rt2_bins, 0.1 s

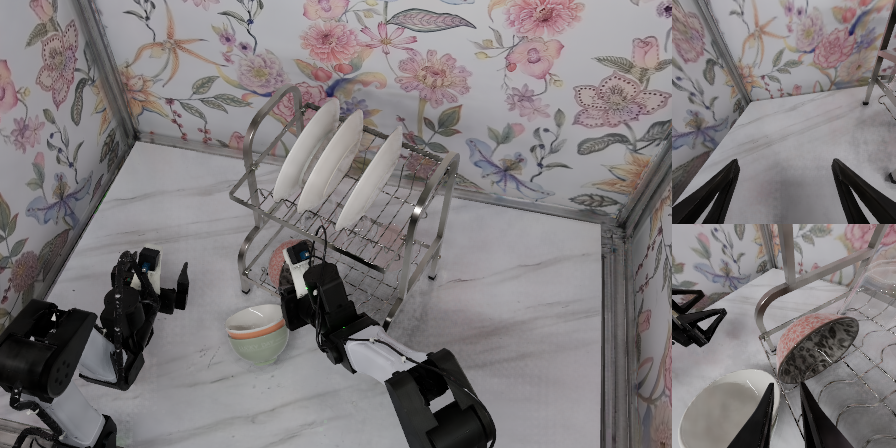R 361 63 123, 55 66 -52, 69 -70 -16, 26. L 363 323 112, 98 13 -16, 10 -98 -18, 94. Camera -251 -175 1204, 58 14 -80, 24 -97 0

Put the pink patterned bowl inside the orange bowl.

0 130 131 127 129 128 131 183 128 128 128 128 128 128 0
